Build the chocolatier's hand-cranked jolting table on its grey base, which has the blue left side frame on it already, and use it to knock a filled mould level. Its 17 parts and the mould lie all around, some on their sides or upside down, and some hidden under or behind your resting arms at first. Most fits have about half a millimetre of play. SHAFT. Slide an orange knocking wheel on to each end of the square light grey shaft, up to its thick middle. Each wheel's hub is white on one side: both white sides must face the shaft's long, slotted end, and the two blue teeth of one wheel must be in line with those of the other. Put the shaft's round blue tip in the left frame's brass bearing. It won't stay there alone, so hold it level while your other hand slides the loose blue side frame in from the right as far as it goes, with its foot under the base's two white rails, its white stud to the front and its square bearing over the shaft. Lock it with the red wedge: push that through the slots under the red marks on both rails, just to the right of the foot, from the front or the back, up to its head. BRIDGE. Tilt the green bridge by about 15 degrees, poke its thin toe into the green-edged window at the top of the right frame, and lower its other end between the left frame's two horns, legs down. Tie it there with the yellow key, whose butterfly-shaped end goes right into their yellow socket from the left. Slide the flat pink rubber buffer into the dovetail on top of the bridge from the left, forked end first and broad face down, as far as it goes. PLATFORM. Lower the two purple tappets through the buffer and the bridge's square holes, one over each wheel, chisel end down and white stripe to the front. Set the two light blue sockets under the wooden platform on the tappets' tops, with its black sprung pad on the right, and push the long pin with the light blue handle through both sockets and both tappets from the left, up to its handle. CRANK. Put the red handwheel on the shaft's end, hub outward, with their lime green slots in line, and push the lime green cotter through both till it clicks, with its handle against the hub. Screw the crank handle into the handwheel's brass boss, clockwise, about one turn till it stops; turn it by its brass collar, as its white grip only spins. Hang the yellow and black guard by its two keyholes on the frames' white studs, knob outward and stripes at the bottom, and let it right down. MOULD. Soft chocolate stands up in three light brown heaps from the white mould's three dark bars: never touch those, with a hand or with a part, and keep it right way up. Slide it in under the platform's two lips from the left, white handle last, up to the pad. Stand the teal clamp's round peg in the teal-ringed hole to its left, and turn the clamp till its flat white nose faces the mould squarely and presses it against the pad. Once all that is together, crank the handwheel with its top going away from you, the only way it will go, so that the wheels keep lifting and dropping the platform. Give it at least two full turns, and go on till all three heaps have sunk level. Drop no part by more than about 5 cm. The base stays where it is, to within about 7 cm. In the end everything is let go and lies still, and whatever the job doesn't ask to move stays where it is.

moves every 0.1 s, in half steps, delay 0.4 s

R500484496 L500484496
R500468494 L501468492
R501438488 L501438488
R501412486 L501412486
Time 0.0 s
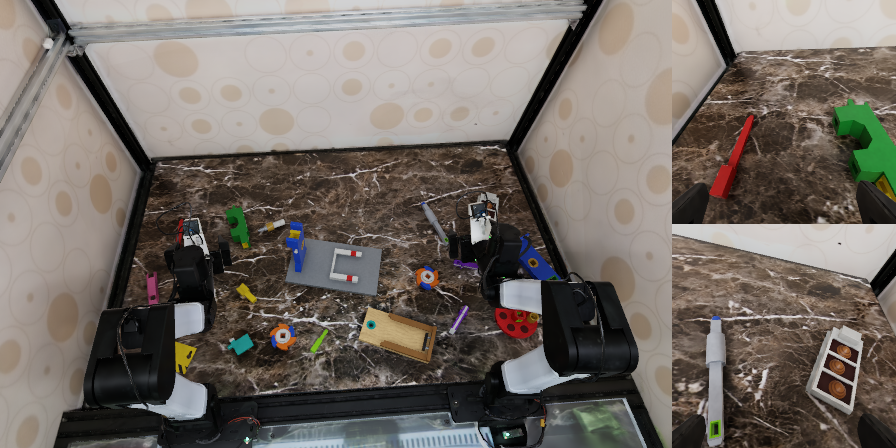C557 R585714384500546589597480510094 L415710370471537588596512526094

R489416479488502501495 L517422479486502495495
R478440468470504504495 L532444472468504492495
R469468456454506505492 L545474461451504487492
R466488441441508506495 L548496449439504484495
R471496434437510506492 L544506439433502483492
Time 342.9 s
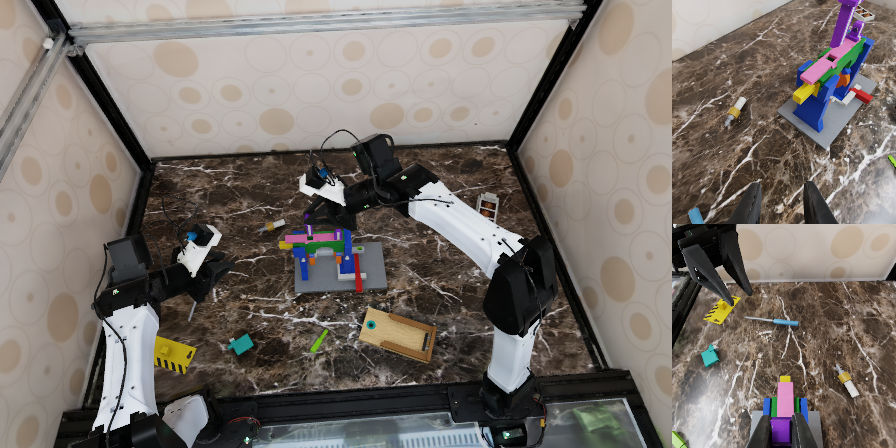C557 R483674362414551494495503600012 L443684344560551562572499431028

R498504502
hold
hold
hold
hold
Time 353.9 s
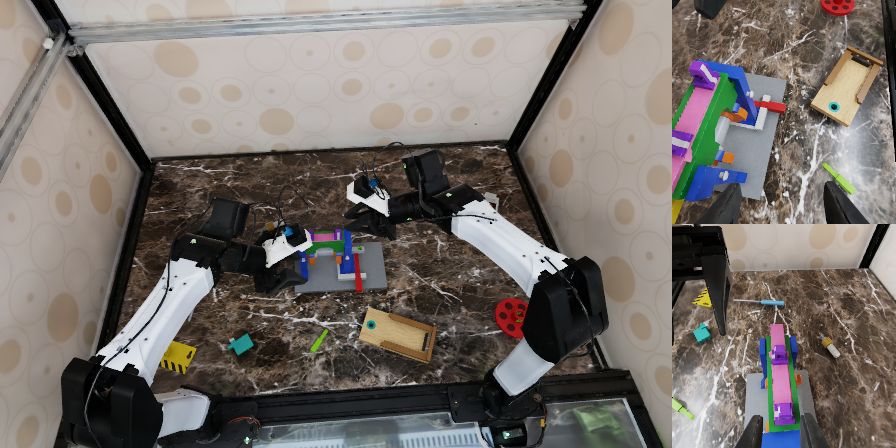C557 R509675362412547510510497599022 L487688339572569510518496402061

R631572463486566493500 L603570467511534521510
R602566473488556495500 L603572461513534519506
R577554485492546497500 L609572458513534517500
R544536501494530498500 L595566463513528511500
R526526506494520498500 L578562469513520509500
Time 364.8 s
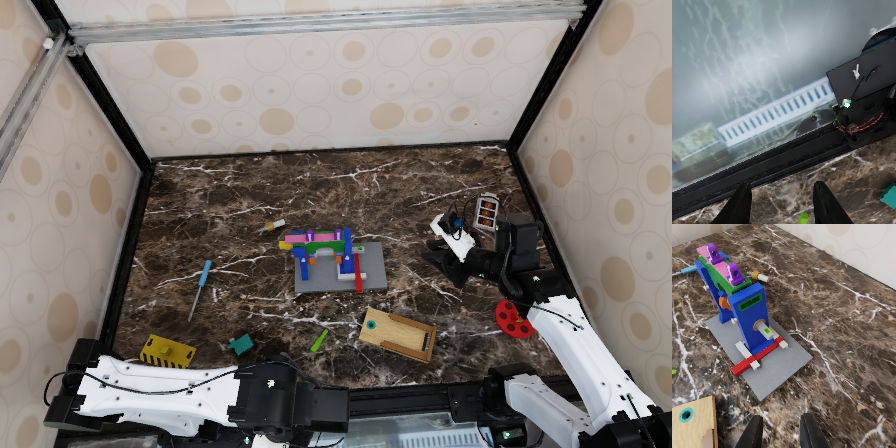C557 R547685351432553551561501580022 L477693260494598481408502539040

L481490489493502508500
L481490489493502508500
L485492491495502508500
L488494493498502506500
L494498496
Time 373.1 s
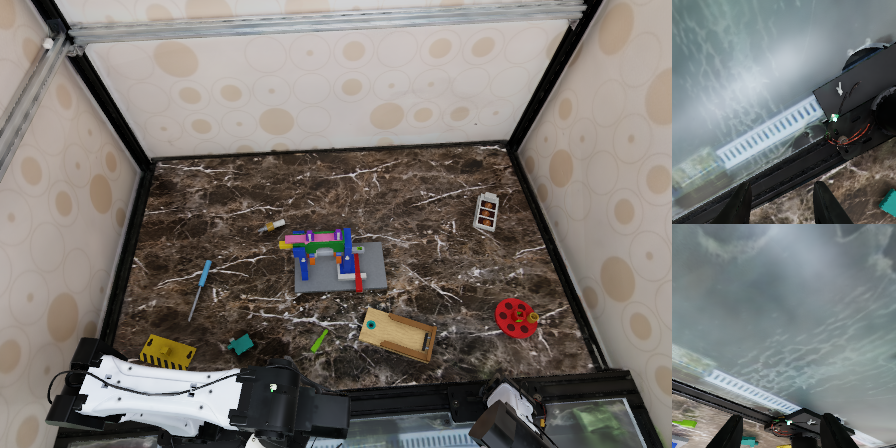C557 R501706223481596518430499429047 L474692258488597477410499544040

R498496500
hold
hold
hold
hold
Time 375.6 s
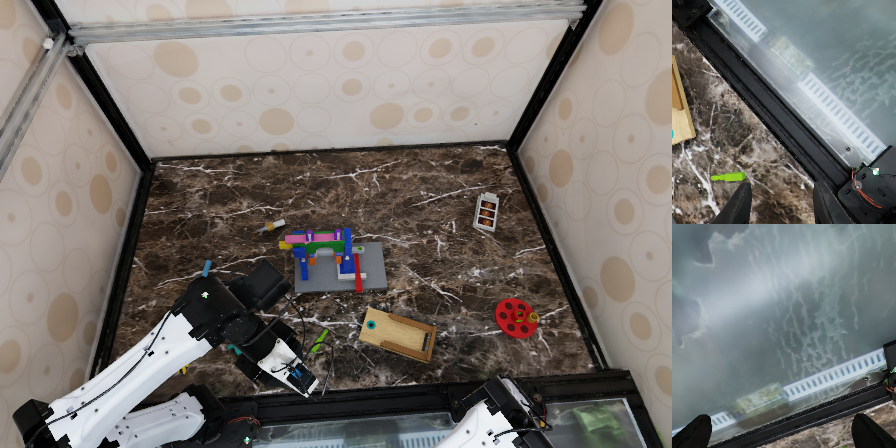C557 R496692233491600496410494543090 L482686293553582477450508414040

R465476510477546510500 L438482642503414460500
R470486502481536513500 L419478631507418460500
R472496498483528511500 L405476622509420463500
R479498490487518511500 L392472607512422465500
R479492488487510513500 L383472596516426465500
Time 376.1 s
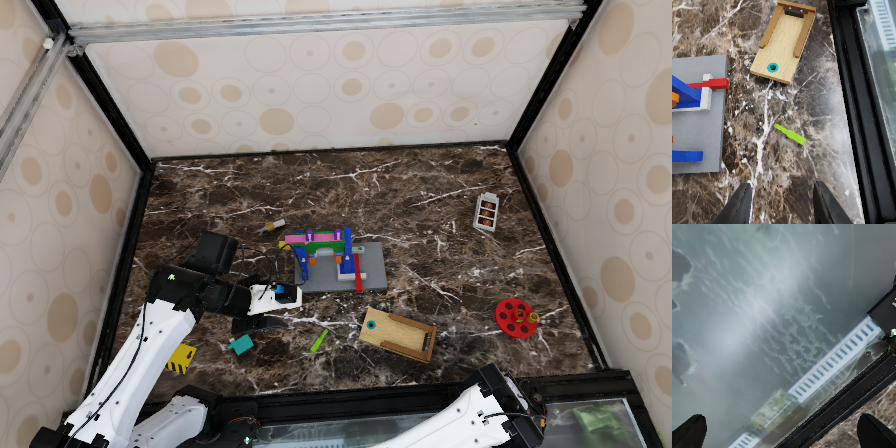C557 R489691238486599491432497573093 L471687321569571514515506401040

R483488487489506513500 L401474571516442471500
R485484489491502513500 L424472551518458477500
R487478491491502513500 L464472532517480485500
R489478491491502513500 L487476519515492489500
R488478493493502512500 L499480512513498493500
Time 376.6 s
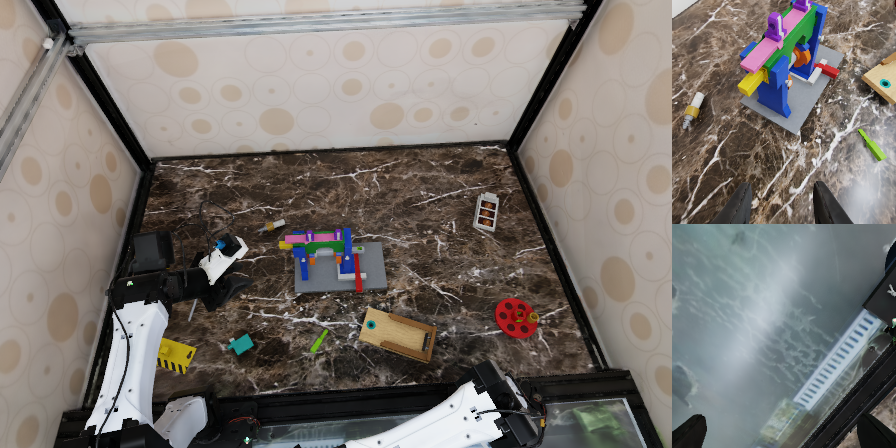C557 R487695239486598489441500580093 L447687340561560552566499425040

R490476493493502512500 L499482510512500495500
R490474493493500512500 L499486508510500497500
R494478496493500510500 L500486506510500497500
R496488496496500506500 L500488504510500497500
L500490504508500499500
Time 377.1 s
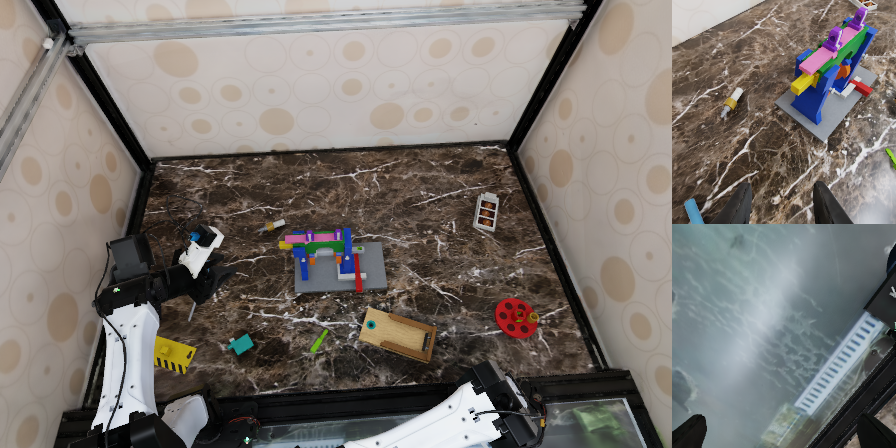C557 R486695238484598488441500581093 L443685343558555560573498431040

R498508500 L500492502
R500508500 L500496502
R502508500
R502508500
R500508502
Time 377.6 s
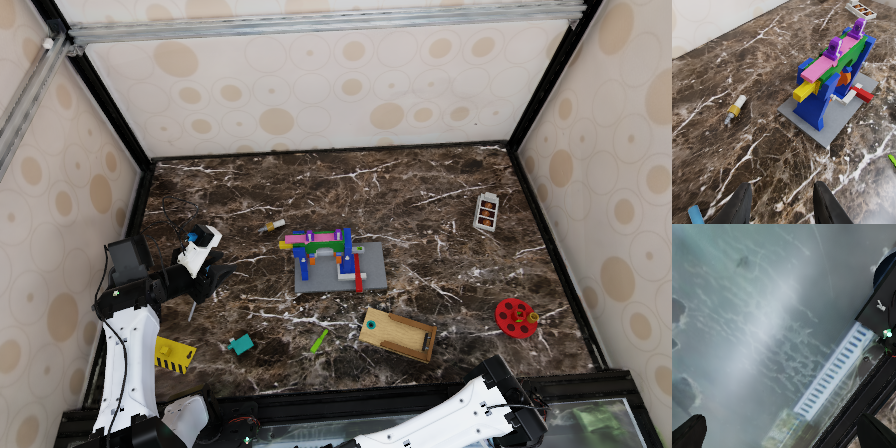C557 R485691237479597485441500581093 L443684344559551562573500431040

R500506500
R500506500
R500504500
R500504500
R500504500
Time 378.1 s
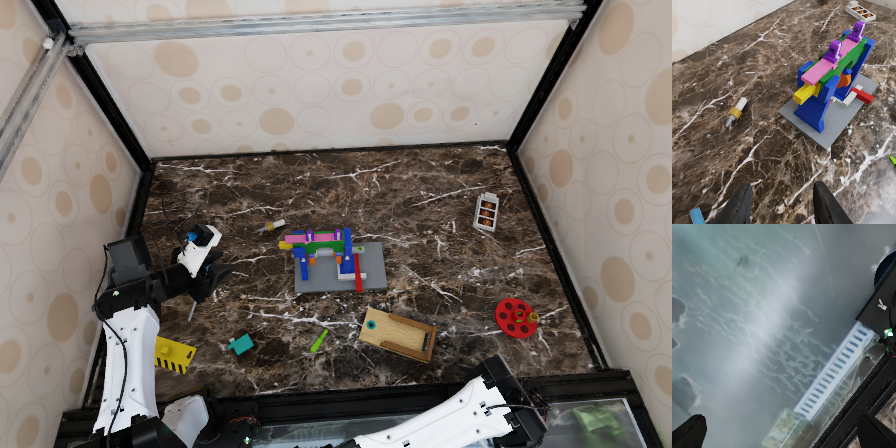C557 R485692237479597485441500581093 L443684344559551562573500431040

R500506500
R500504500
R500504500
R500504500
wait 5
R495504488498502504500 L482502493496500504500
R488508475495504510500 L465504486494502506500
R475518434486508521500 L438496474494504506500
R461522397480512535500 L429492461494508506500
R441518394470524550484 L432478447498510498500
R420506412463540564484 L446468436503514492500
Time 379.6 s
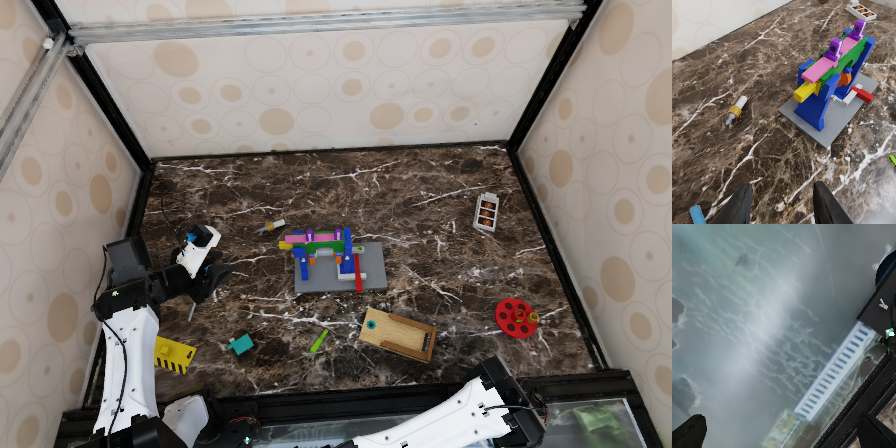C557 R485693237479597485443500582093 L440684343557553563574500433040

R400486495467556566473 L470466444507514488500
R385462562473566566481 L491466455507514486500
R391442593480562559478 L512476471507514488500
R407438602484558553487 L517482483505512488500
R430444585489546545493 L519488491503508490500
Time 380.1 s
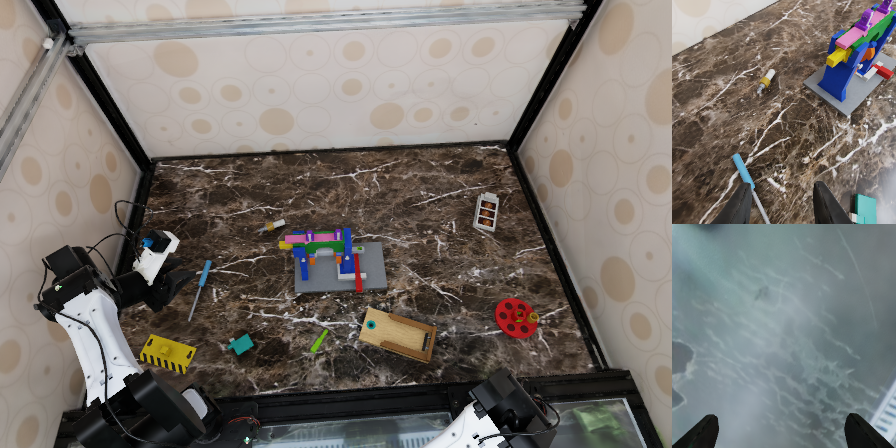C557 R482710223464591481453500588069 L421680337552556564577502436040

R449452573491538537500 L512490497501506490500
R459452563494532534500 L510490501501504490500
R464452560494530532500 L508492501501502490500
R465456548496524530500 L508494501501502492500
R459462535496518526500 L506496500
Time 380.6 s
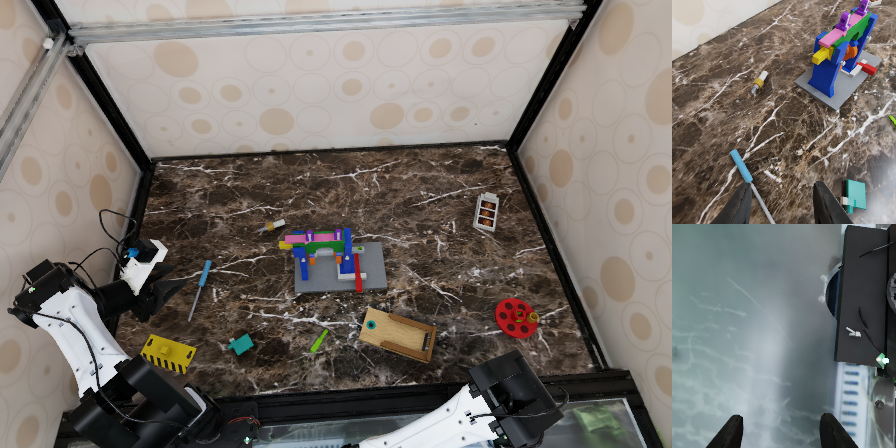C557 R469711241442581492484499599047 L421678333556554562573502432040

R460466521496512524500
R463472513497510520500
R471478508499506516500
R480482505499506512500
R482484505499504512500
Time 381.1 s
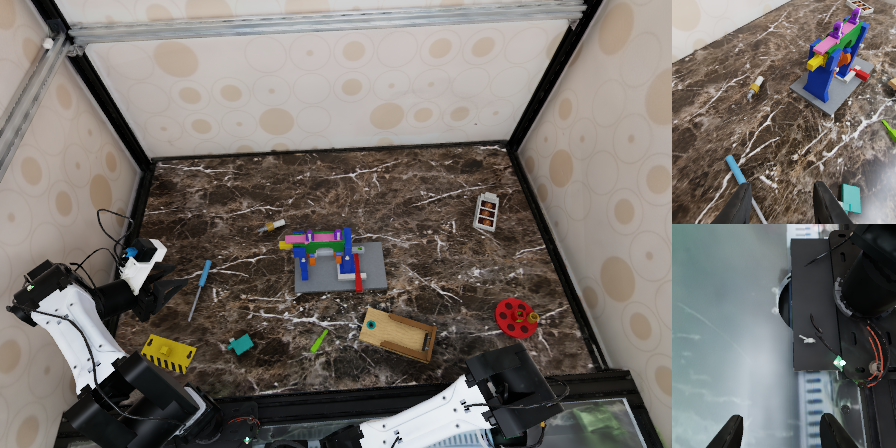C557 R465711250435576498497500600047 L422677333559552562572500431040

R484482505499504510500
R484482505501504510500
R486484505501504510500
R488484503501504510500
R490488503499504508500
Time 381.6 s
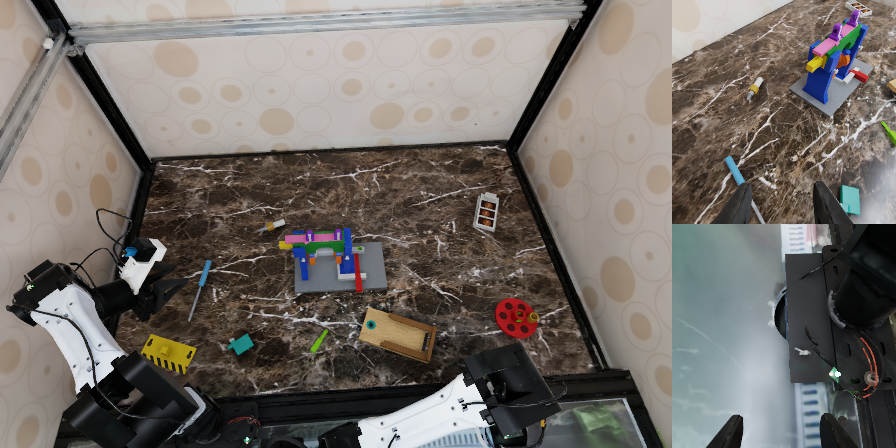C557 R463710250433574498497500600047 L422677333559551562572500431040

R496494502
hold
hold
hold
R504502500
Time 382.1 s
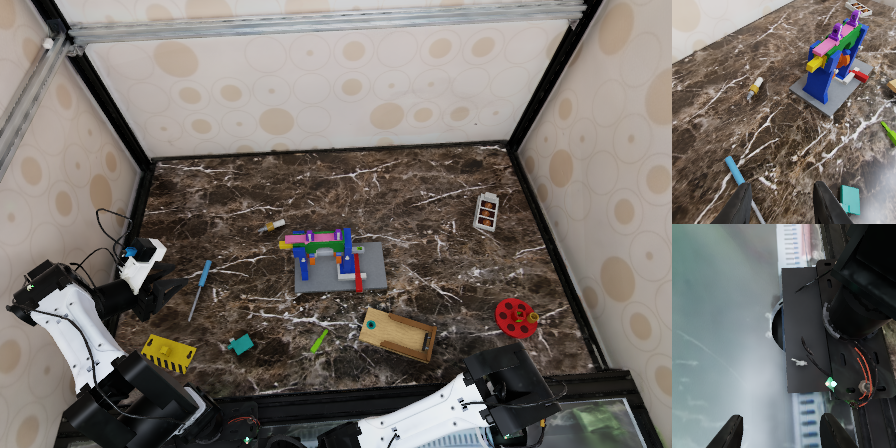C557 R461708251430571499499500600047 L422677333559551562572500431040

hold
hold
hold
R506496494502502496500
R513494491502504494500
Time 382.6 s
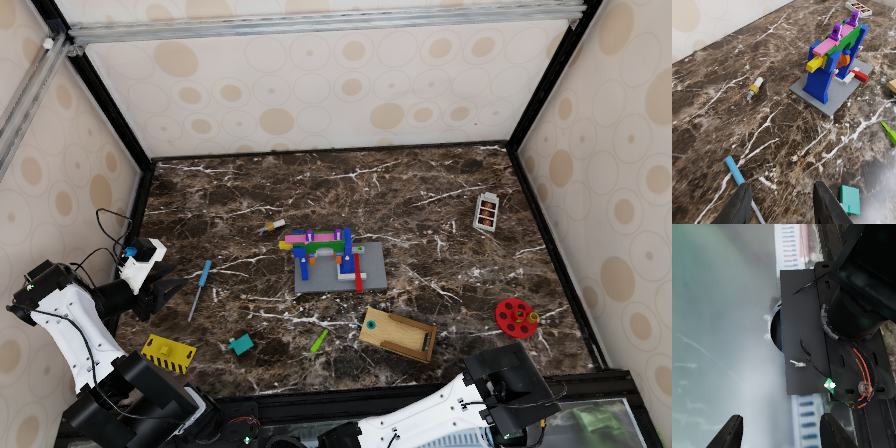C557 R461709251430571500500500600047 L422677333559551562572500431040

R521490485507510492500
R528484478507512490500
R534472470511516491500
R540468473513520491500
R548466477517528493500
R554464480521536493500
R542474473520548503500
R528486470519556513500
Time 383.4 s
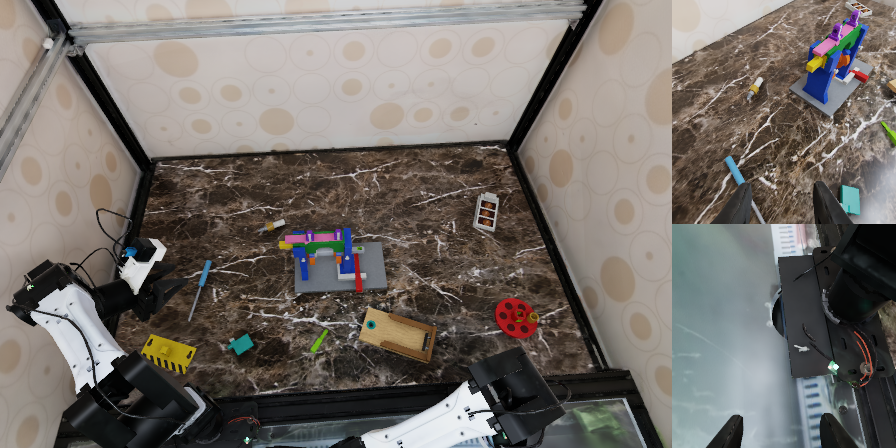C557 R466707247434574507507496600047 L422677333559551562572500431040

R512516469514562523500
R502532470512564529500
R492530469507560541500
R489522463502556552500
R487512487503540540500
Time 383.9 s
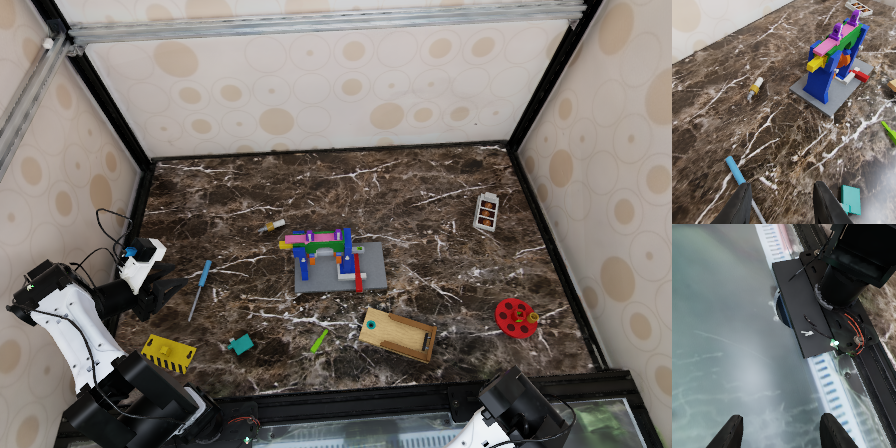C557 R471702236434570528530490595047 L422677333559551562572500431040

R481504511504526528500
R484492523505516514500
R486486521505510510500
R493490514506506506500
R495494508506504504500
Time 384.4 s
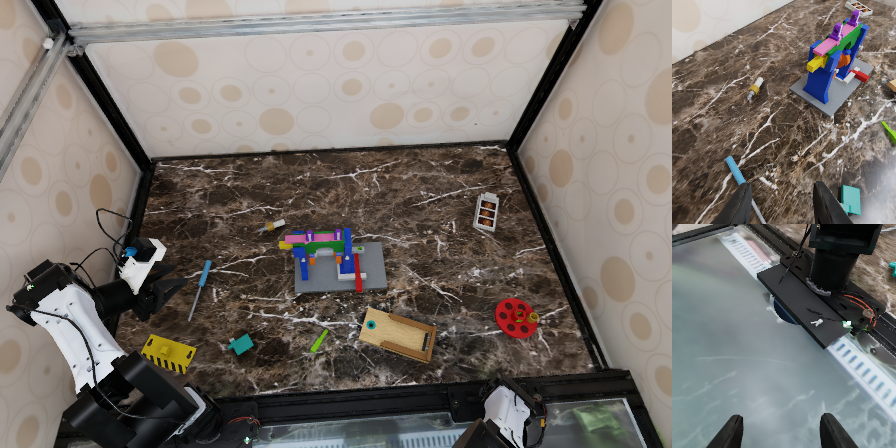C557 R469711228431555547555499583047 L422677333559551562572500431040

R497496508506504502500
R499496508508504501500
R500498506506502500500
R502500506506502498500
R502502504
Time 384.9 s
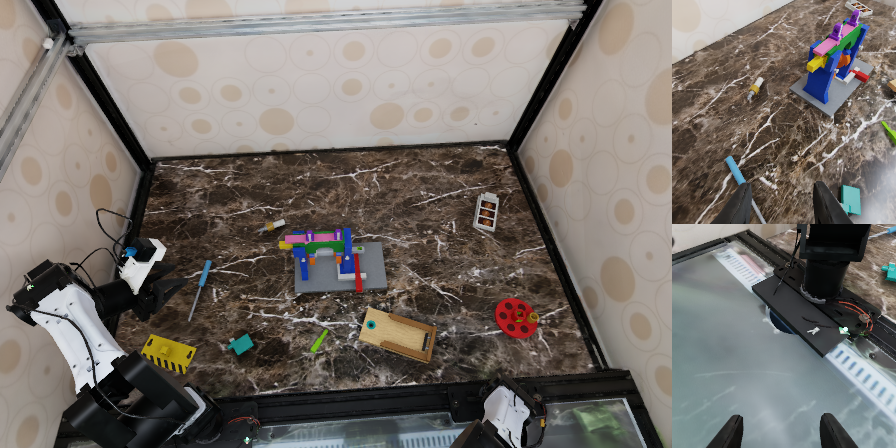C557 R468709229430552549558502581047 L422677333559551562572500431040

R502504502
hold
hold
hold
hold
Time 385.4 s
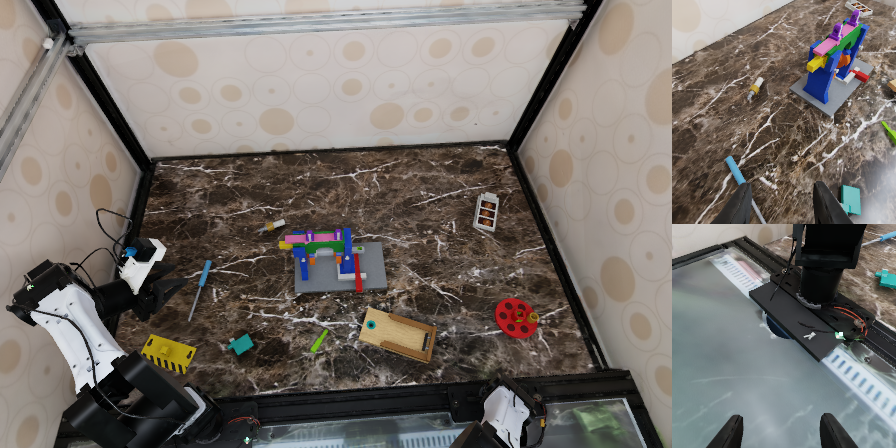C557 R467709230431551551559500581047 L422677333559551562572500431040

hold
R489476515496502502500
R480452531494504504500
R469404542474498506500
R465358544455492509500
R471316536439480516500
R476298524430472523500
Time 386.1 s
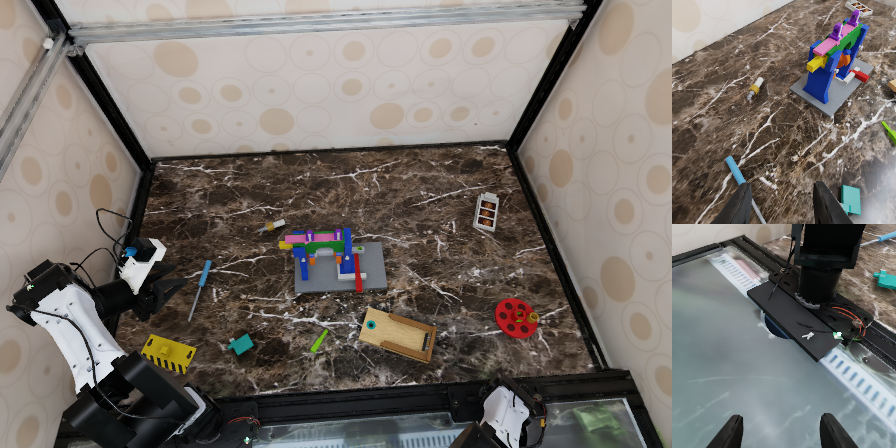C557 R466708233432551552561500579047 L422677333559551562572500431040

R487308515434464527500
R493330510442460526500
R505346508450456527500
R511342509456454531500
R523332514461454537500
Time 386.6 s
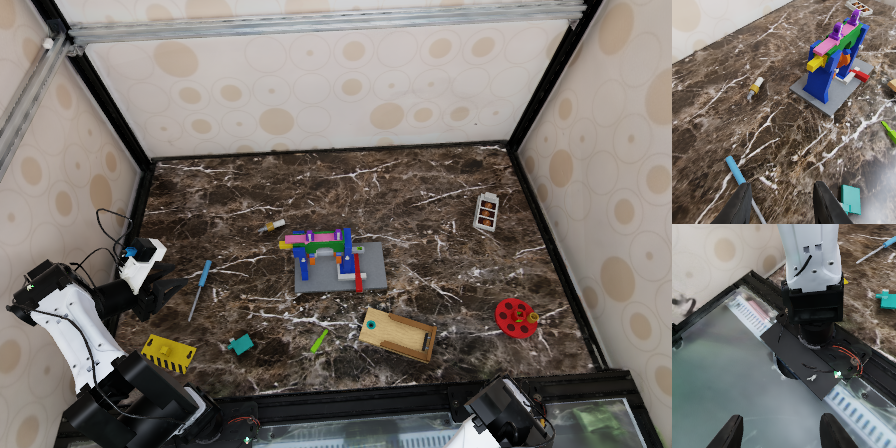C557 R460678244424556533557532576047 L422677333559552562572500431040

R531320516465456544500
R536322529471462548500
R539326539476466550500
R534342561483478549500
R531352576489486547500
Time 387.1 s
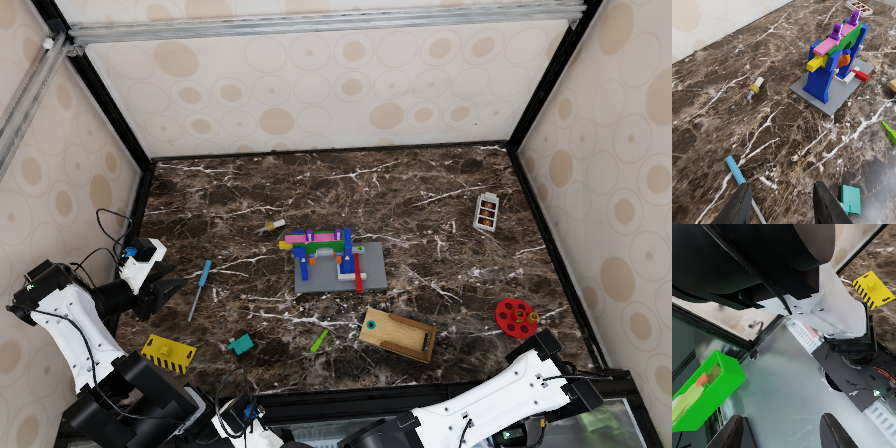C557 R462649252412548506537560571047 L422677333559552562572500431040

R525374598493498542500
R522388614497506538500
R523412626504512530500
R529428630510514525500
R541456625521512516500
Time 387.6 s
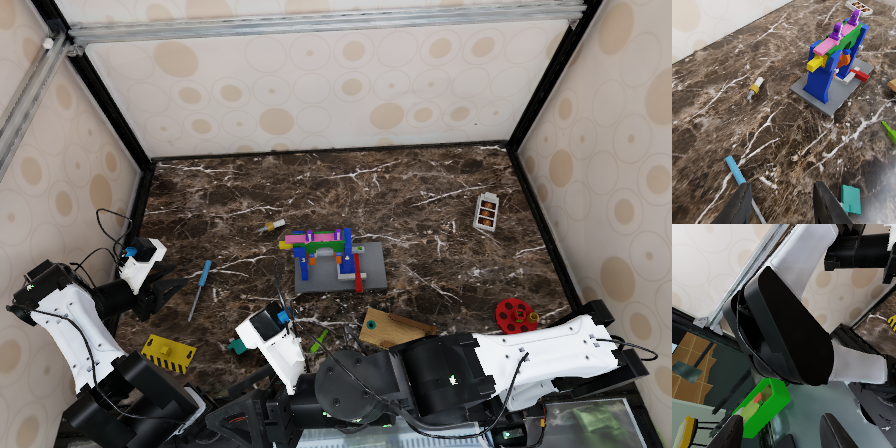C557 R465625271404527500521574563047 L422677333559552562572500431040

R550482620530510508500
R559516606536504497500
R561540599541498487500
R568552589543494483500 L526508508494512502500
R573558581544492479500 L553516518486524505500
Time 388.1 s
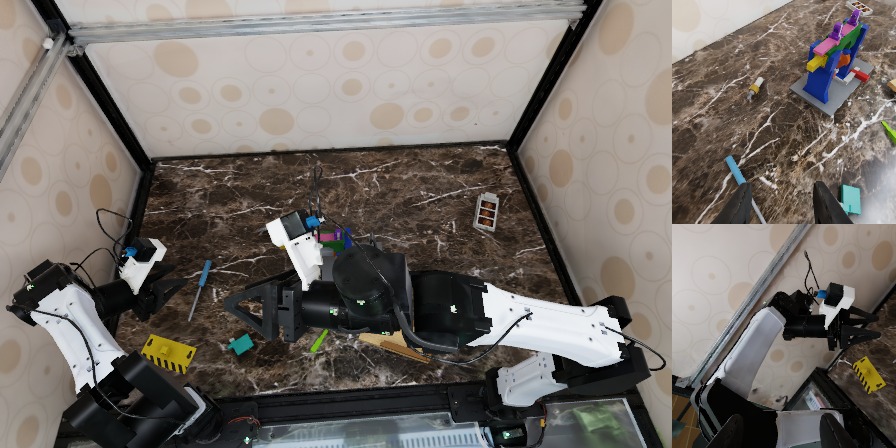C557 R470624307406524523533571562047 L422677333559552562572500431040

R581560572542490479500 L594528527477540512500
R584558566540488479500 L616536532471548518500
R592562559536486476500 L628540527472546524504
R595564553534486476500 L629540525476540528500
R597570541532484474500 L629536515482532531514
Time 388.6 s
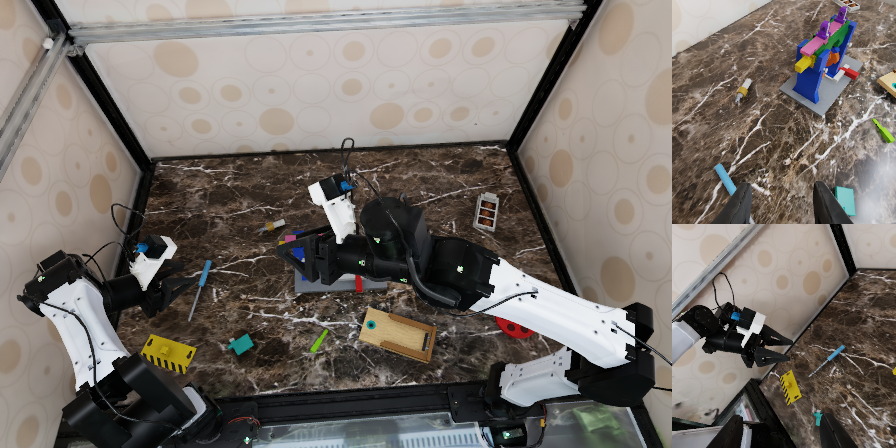C557 R484640330414536535550552569047 L431679335566556551562498422040

R600574533530482474500 L629528513488528531512
R603576523528482474500 L630528509496526528518
R605578517526480476500 L630528509500524524512
R604580505524480478500 L625540513505524520518
R604580499522478477500 L623548521507526519512
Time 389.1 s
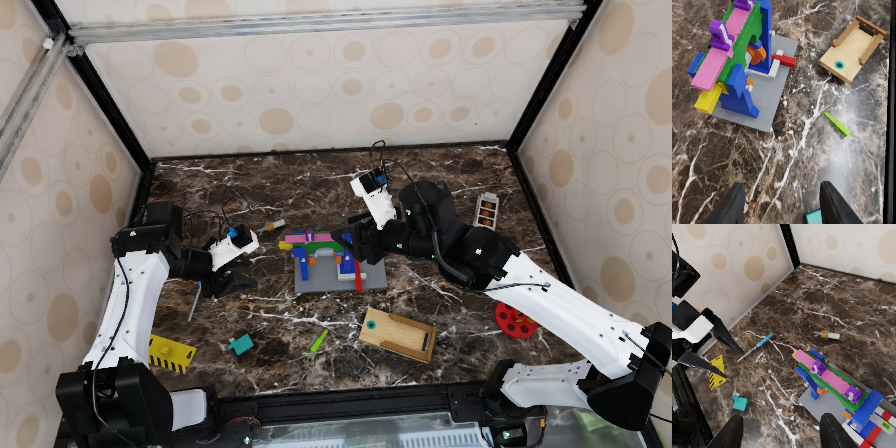C557 R506659348425549545563530572047 L463685336568572513528491404054

R607574485523476482500 L609550522511524515514
R610568478527476488500 L599548519513522511508
R586540468530474498500 L592542508514522507512
R557510464534470504500 L592538504514522505508
R512484469532470508500 L597542495514524503506
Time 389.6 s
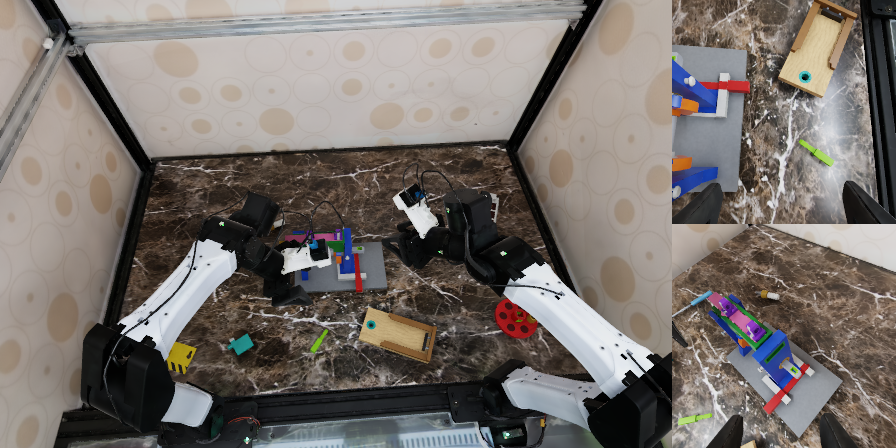C557 R533680355438561550569512571047 L490694333559581494504490401080

R488478475525472510500 L599546487514524503500
R475478480517476509500 L606552471514526503500
R475480486515480509500 L615558464514528503500
R477482488513482509500 L605558463514526501500
R479482488513484509500 L592558468514520501500
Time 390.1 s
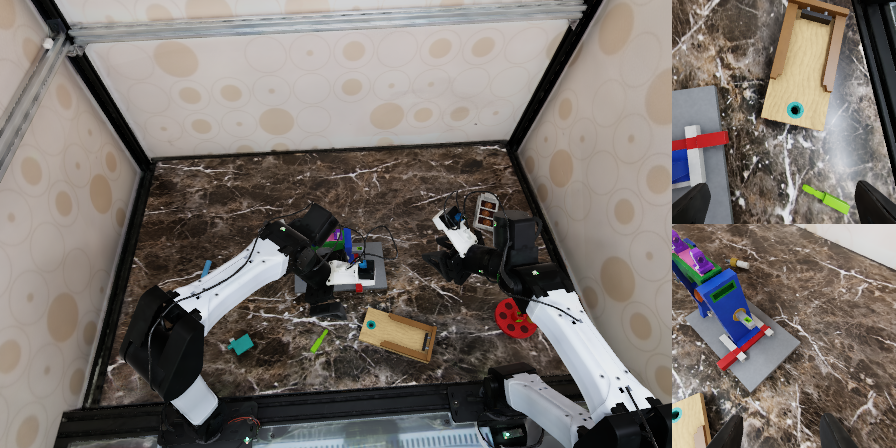C557 R550688353439558554568503574047 L509704329552584487486493401093

R483484491512486507500 L563544486512510499500
R486484493508490505500 L544532505510502495500
R492490495504494502500 L527516516508498495500
R496496498 L519508517508498495500
L511506513506498496500
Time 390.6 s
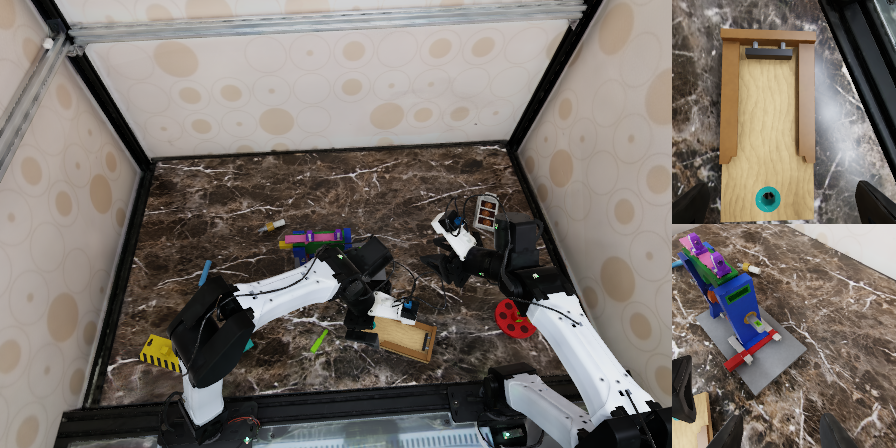C557 R548686351434555552563501578047 L527716317545587480467495406093

L509506511
L507506511
L505508508
L504508506
L502508502
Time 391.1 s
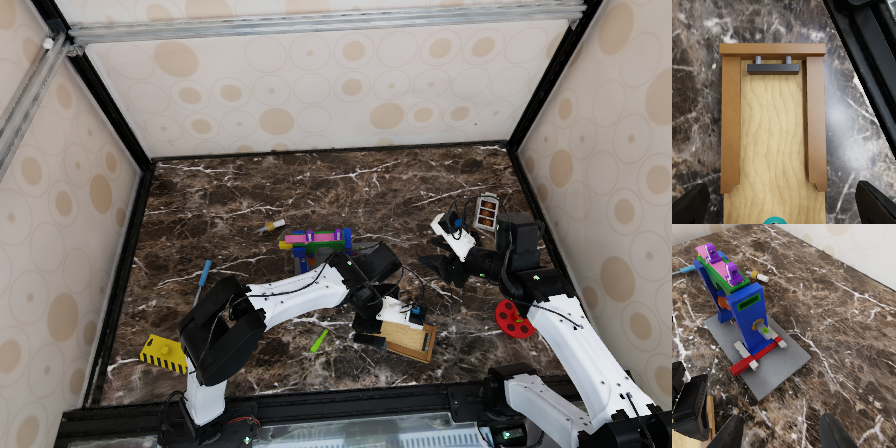C557 R547685351432553551561500580047 L530717319547587483468499405093

L500506500
L498504500
L496504498
L496504498
L496504496
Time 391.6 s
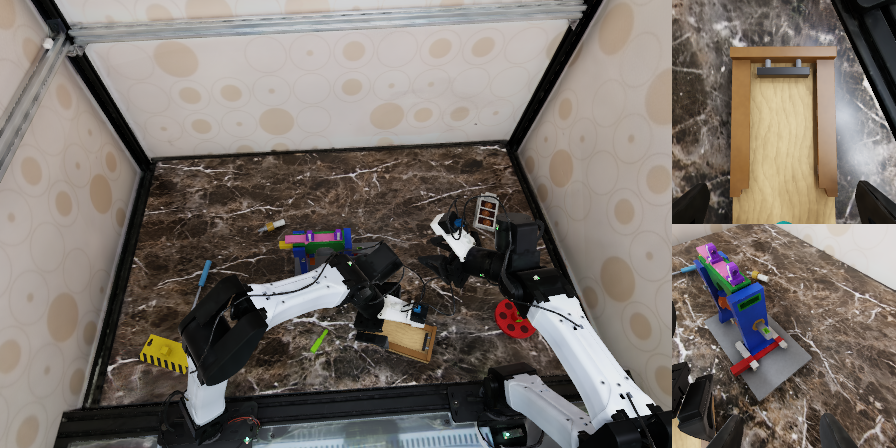C557 R547685351432553551560500580047 L531717320548586485468501405093

L496504498
L496502498
hold
hold
hold
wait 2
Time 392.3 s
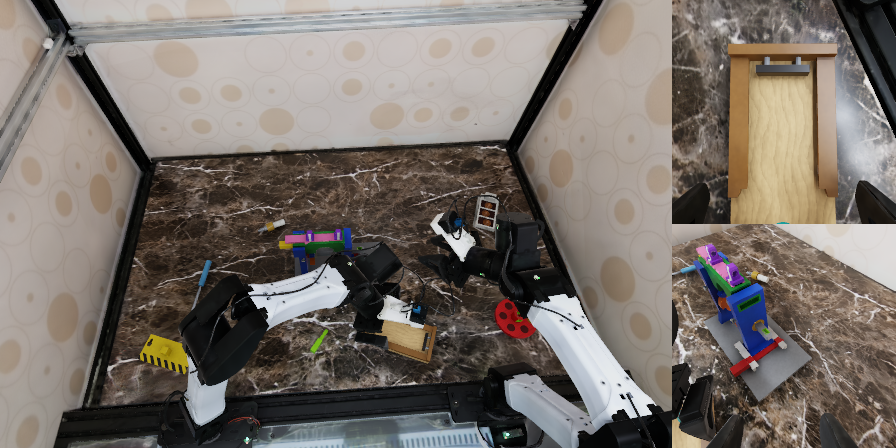C557 R547685351433553551561500579047 L530718320548587484468500405093

L510516497
L519534493
L524544494
L527546492
L526532498
L524520502
L520512505
L514508505
L510506503
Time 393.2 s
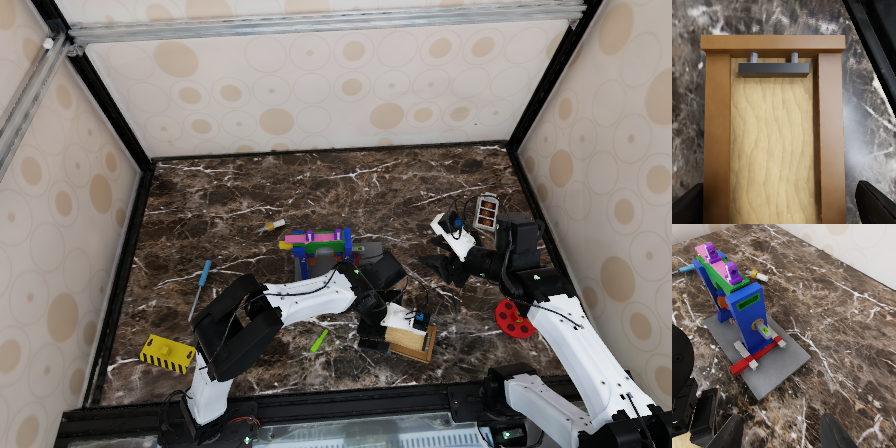C557 R547685351433553551561500579047 L533726318546587483468499405093

L508502503
L506502500
L506502500
L504502500
L504502500
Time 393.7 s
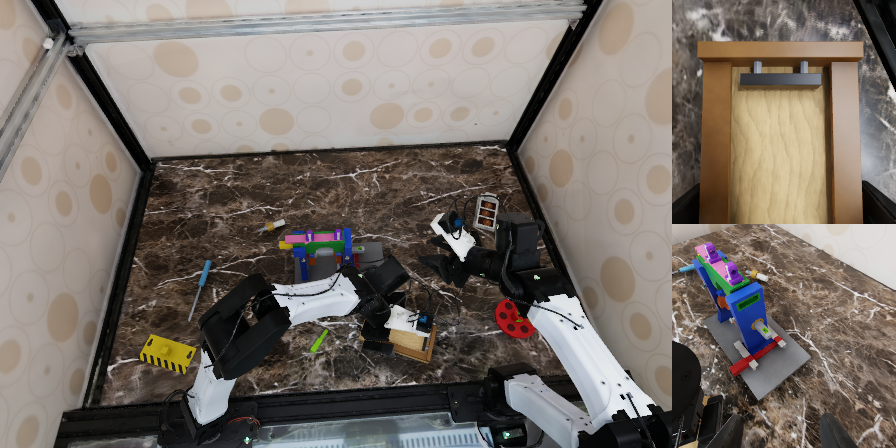C557 R547685351433553551561500579047 L535727318547587484468500405093

L502502502500500500460
L502500502500500500460
L500500502500500500460
L500500502500500500460
L500500500500500500460
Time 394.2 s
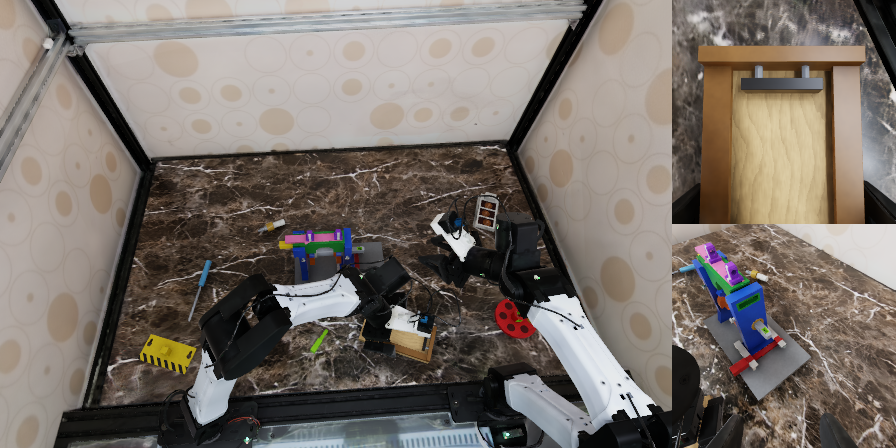C557 R547685351433553551561500579047 L535727318548587484468500405080

L500492500
L500484502
L500468500
L500452500
L502436502
L504424502
L506430502502500494490
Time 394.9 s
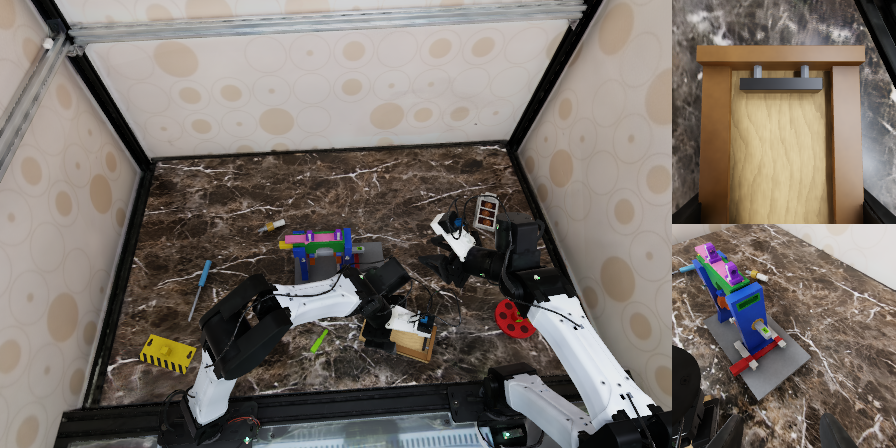C557 R547685351433553551561500579047 L535727318547587484468500405080

L506438500503500492490
L506444500503500492490
L508444503505500490490
L512444505505500488490
L512444505505500488490
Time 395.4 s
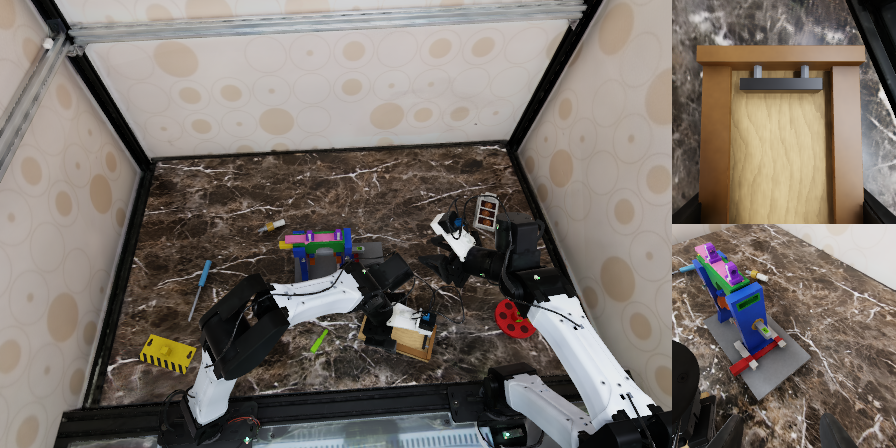C557 R547685351433553551561500579047 L534725318544588482469497405080

L514448505505500488490
L510464505505500490490
L504488500
L500506498
L498510496
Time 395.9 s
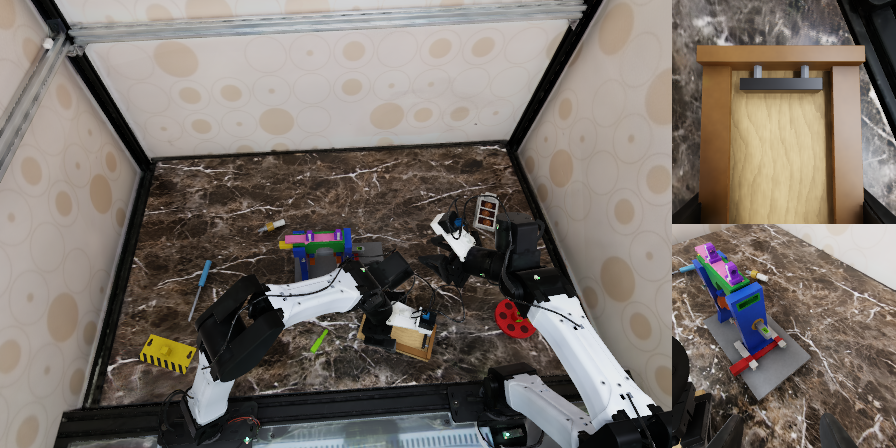C557 R547685351433553551561500579047 L535719318546587484469499405080

L498510496
L498510496
L498510498
L498510498
L500508498
L500508498
L500506498
L500506498
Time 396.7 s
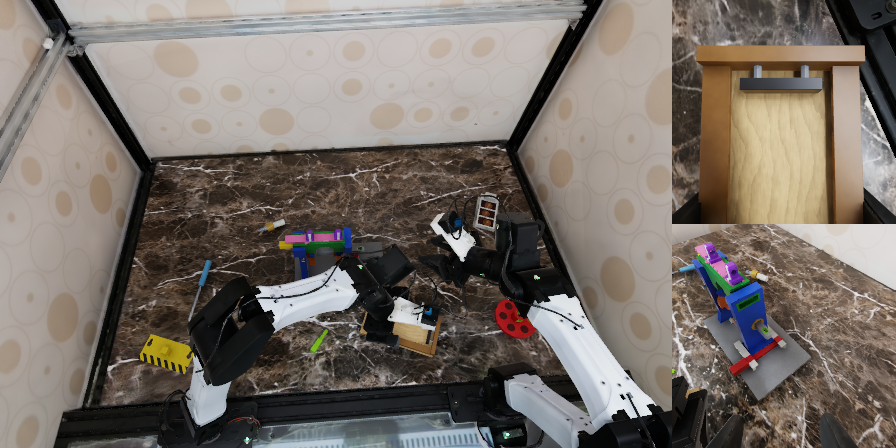C557 R547685351433553551561500579047 L535717319548587485469501405080

L500504498
hold
hold
hold
hold
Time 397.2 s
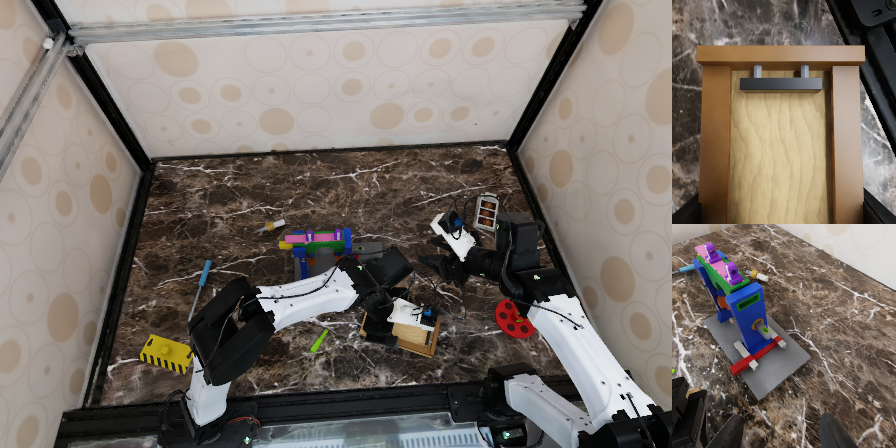C557 R547685351433553551561500579047 L536717318548586485469501405080

hold
L496496504498500502490
L491490509
L481472521496496504490
L472454532494492506490
L457426547492488505490
L444410552492486505490
L427396545490484505490
L413384536487484507490
L401366535490482505490
L395354541490482501490
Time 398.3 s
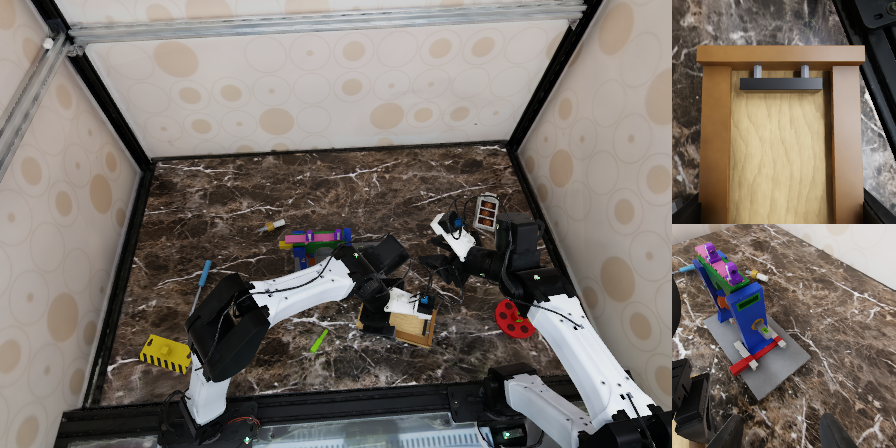C557 R547685351433553551561500579047 L531711325547587484475496403080

L396364555496482500490
L399382565500482500490
L409410570504484502490
L419434571506488502490
L420456577506488504490
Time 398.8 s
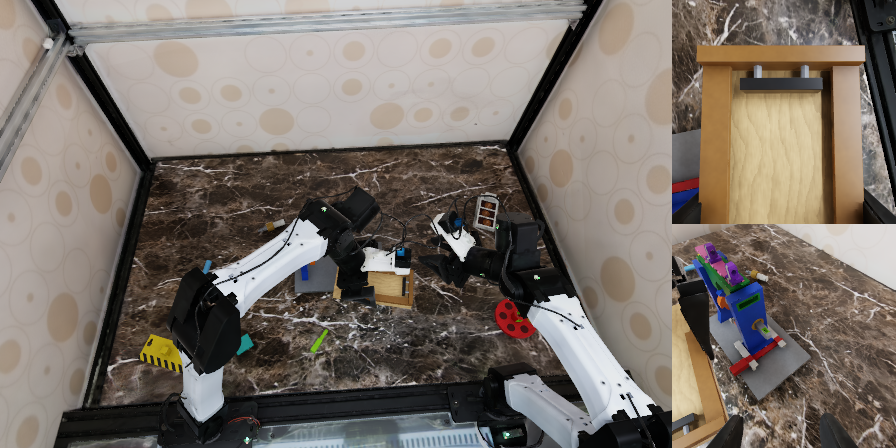C557 R547685351433553551561500579047 L516691338548587487490491401080

L414470584506488506490
L423488567506490506490
L437502546506492506490
L461518513502498506490
L478526502502502506490
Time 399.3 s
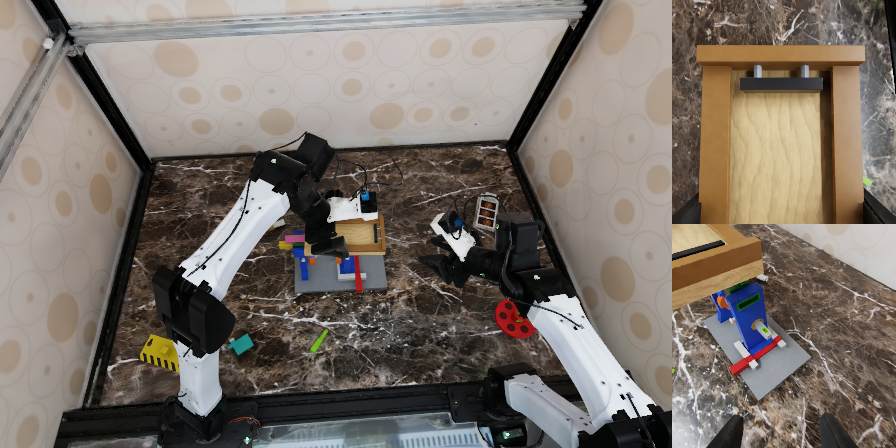C557 R547685351433553551561500579047 L502676357552586501503499400080

L484516499
L486498503506502502490
L488484505510500501490
L488482503508500501490
L486482503508500503490
